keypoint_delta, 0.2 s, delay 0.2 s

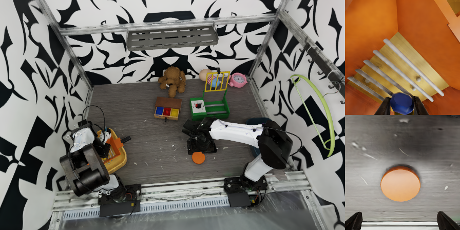R 123 860 348, 0 100 -1, 100 0 8, 85. L -372 879 344, 0 100 0, 98 0 -19, 25. Camera 940, -2 83 56, 100 2 0

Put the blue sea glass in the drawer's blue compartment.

R498504501496500503505498504 L500500500495500501504500499
